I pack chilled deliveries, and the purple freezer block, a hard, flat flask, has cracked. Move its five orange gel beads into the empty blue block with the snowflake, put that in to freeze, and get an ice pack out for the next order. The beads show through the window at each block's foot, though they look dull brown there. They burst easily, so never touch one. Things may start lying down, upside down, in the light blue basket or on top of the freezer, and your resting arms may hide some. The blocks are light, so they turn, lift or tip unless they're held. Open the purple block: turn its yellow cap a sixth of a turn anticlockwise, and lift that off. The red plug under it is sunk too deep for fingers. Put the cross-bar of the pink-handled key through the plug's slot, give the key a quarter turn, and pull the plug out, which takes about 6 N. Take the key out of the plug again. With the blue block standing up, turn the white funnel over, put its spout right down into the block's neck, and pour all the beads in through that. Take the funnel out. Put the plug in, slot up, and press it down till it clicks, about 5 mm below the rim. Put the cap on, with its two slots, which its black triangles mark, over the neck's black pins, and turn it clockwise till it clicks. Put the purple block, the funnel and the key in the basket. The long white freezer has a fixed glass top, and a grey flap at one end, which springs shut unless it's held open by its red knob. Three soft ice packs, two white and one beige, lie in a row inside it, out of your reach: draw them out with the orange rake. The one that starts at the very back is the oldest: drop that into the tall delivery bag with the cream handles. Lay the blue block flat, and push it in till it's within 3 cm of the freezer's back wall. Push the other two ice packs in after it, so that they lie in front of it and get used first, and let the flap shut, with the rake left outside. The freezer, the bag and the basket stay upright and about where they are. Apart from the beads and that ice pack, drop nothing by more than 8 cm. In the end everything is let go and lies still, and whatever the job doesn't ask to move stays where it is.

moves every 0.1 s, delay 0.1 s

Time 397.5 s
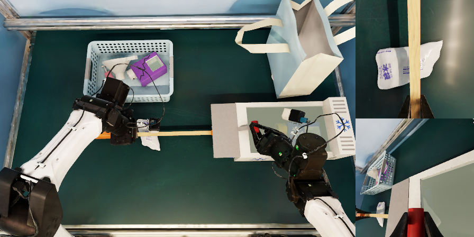C573 R559690303456547577574567501020 L465708299527596497503497400012

R501502500 L465495499501504496490
R501502500 L465495497500504495490
R502502500 L461496496500503495490
R502502500 L461496495500503493490
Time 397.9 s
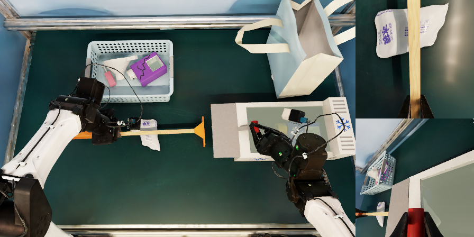C573 R559690303456547577574567501020 L452708300528596498504496400012

R501502500 L465496496501504493490
R501502500 L465495500502504492490
R501502500 L465495502503504492490
R502502500 L466496504502504492490
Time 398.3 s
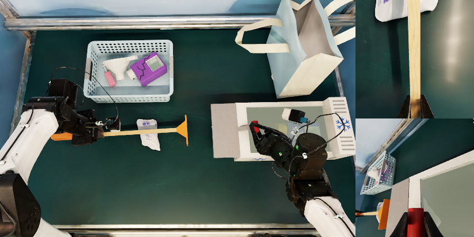C573 R559690303456547577574567501020 L438708299532595498505497400012

R502502500 L464495502502504494490
R501502500 L463495500501503496490
R501502500 L462496497500503497490
R502502500 L458484487499499503490
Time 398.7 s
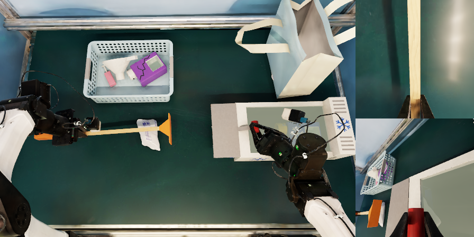C573 R559690303456547577574567501020 L425706299535594501505500400012

R502502500 L453473480499496509490
R502502500 L453464471497492514490
R501502500 L453456467497489517490
R501502500 L460459472497489517490
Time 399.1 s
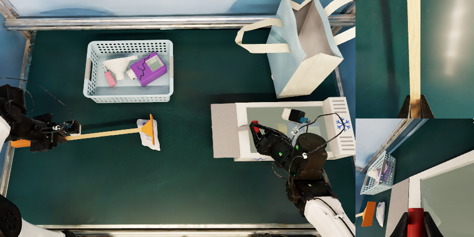C573 R559690303456547577574567501020 L411700293528596502512499401012

R502502500 L467467478497490517490
R502502500 L479479486496493515490
R501502500 L487485491496495514490
R502502500 L494490496496497512490
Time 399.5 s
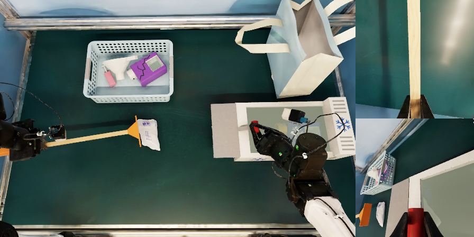C573 R559690303456547577574567501020 L403692287514599502520499402012

R501502500 L499492500498498512490
R502502500 L501493503499499509490
R502502500 L499493503500499508490
R501502500 L497495502500498507490
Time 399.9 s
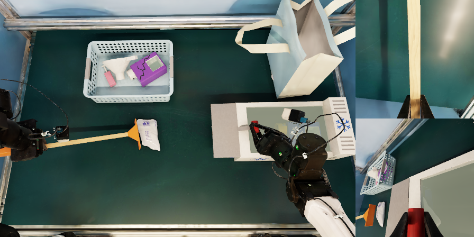C573 R559690303456547577574567501020 L403691286505600499521498402012

R501502500 L496495502500498506490
R501502500 L497495502501499505490
R502502500 L497495502501499504490
R501502500 L497495502501499503490
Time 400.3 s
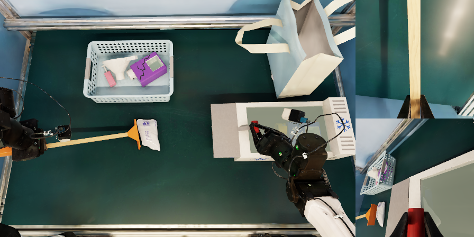C573 R559690303456547577574567501020 L403691286502600498522497403012

R501502500 L497495502501499503490
R502502500 L498496502
R501502500 L498496502
R501502500 L499497502
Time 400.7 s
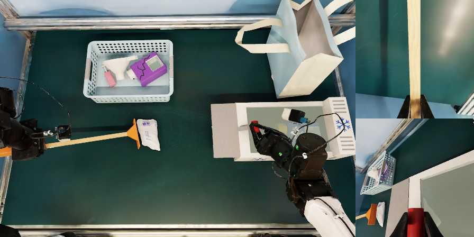C573 R559690303456547577574567501020 L403690286500600498523498403012

R501502500 L499498502
R502502500 L499498502
R501502500 L499498502
R501502500 L499498502
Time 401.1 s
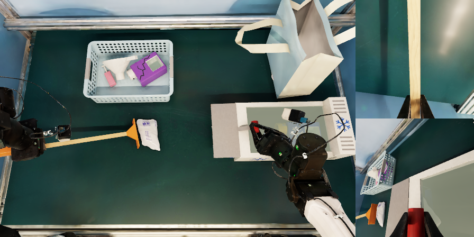C573 R559690303456547577574567501020 L403690286500600498523498403012

R502502500
R502502500
R501502500
R501502500
R501502500 L500501501
R502502500 L501502502500500502490
R502502500 L502502503499500503490
R501502500 L503503505499500504490
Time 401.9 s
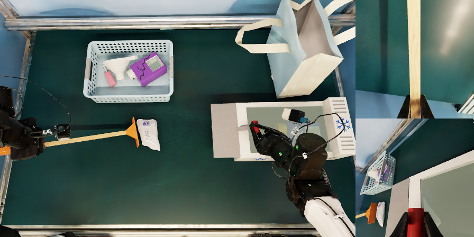C573 R559690303456547577574567501020 L403689287499600499523499403012

R501502500 L502503505499500504490
R502502500 L501504505499499504490
R502502500 L499504504499499503490
R501502500 L499504503
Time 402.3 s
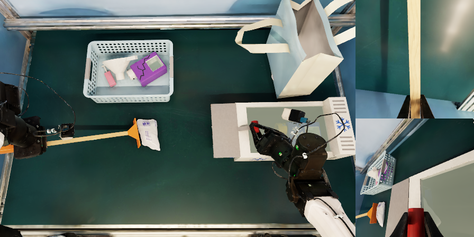C573 R559690303456547577574567501020 L404689288495600499522500403012

R502502500 L499504501
R502502500 L500503500
R501502500 L505509504499501497490
R501502500 L509515508499504494490
R501502500 L515521513500506492490
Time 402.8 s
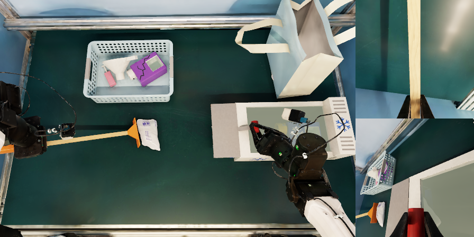C573 R559690303456547577574567501020 L404689288495600498523500403012

R502502500 L519527517500508489490
R501502500 L526533522501509487490
R501502500 L531537524501511485490
R501502500 L535537527502512483490
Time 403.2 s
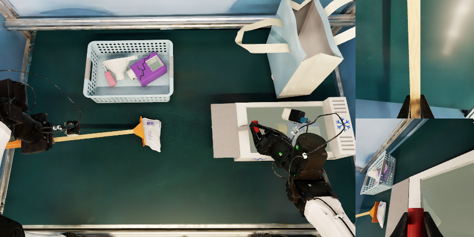C573 R559690303456547577574567501020 L408693292501600500517500401012

R501502500 L538537529502512483490
R502502500 L530529523502509485490
R502502500 L533524521502507488490
R501502500 L535521521502506490490
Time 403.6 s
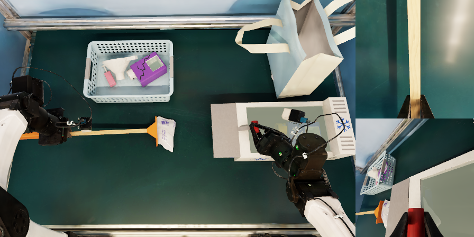C573 R559690303456547577574567501020 L416702299513599500507499400012

R501502500 L544517515501504491490
R502502500 L548515508500502492490
R502502500 L544512501498500493490
R501502500 L537511497497499494490
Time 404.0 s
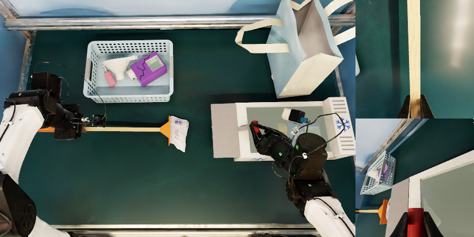C573 R559690303456547577574567501020 L428704303517598502501502400012

R501502500 L530511494497498495490
R502502500 L525511494497497495490
R501502500 L522510493497497495490
R501502500 L519508495497498496490
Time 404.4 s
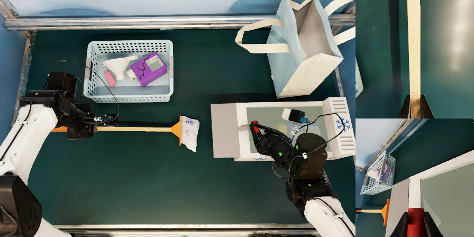C573 R559690303456547577574567501020 L436705303518598501501501400012

R501502500 L516507495498498496490
R501502500 L515507495498499496490
R502502500 L515507495498499496490
R502502500 L516507494498499496490
